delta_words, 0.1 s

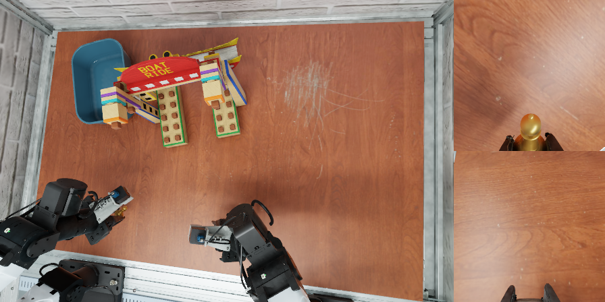R -133 629 -132, -72 69 7, 15 6 99, 24. L -406 636 -106, 16 99 2, 62 -8 -78, 23. Camera 696, -16 98 10, 99 17 0

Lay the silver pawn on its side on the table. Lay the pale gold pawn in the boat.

R right 6 down 1 away 11 tipnear 7 cw 6 tipright 13 close 24 L right 13 up 8 away 36 tipaway 11 cw 6 tipright 13 close 23
